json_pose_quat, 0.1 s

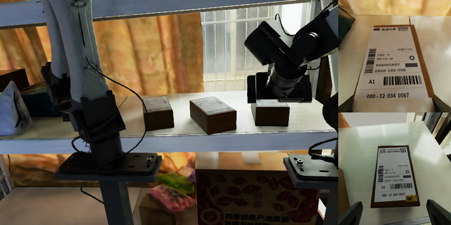R 225 -141 87, 81 -5 -58, -7 -100 0, 92. L 265 399 39, 85 13 -51, 14 -99 -1, 78. Camera -416 8 296, 92 18 -35, 17 -98 -8
{"right": {"position": [0.225, -0.141, 0.087], "rotation": [0.016, 0.889, -0.028, 0.458], "gripper": 0.092}, "left": {"position": [0.265, 0.399, 0.039], "rotation": [0.041, -0.866, -0.060, -0.495], "gripper": 0.078}}

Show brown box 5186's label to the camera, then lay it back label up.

{"right": {"rotation": [0.017, 0.889, -0.028, 0.458]}, "left": {"position": [0.264, 0.398, 0.037], "rotation": [0.038, -0.870, -0.061, -0.488], "gripper": 0.074}}
